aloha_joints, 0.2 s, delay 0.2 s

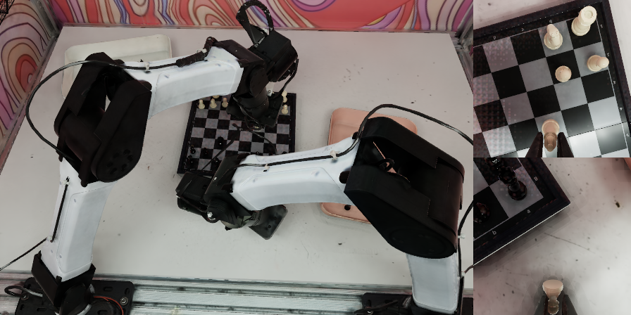R joints 70 116 73 -56 29 108, 188 -34 14, 41 -30 -86, -59 -81 0, 12. L joints -43 125 100 -45 -8 -22, 386 -14 55, 33 -12 -94, -32 -95 0, 10. Camera -126 1 708, 53 4 -85, 5 -100 -1
[-0.743, 2.181, 1.746, -0.792, -0.137, -0.381, 0.11, 1.220, 2.024, 1.275, -0.985, 0.511, 1.882, 0.13]

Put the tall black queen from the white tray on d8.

[-0.742, 2.138, 1.742, -0.801, -0.135, -0.379, 0.26, 1.221, 1.974, 1.284, -1.016, 0.506, 1.885, 0.26]
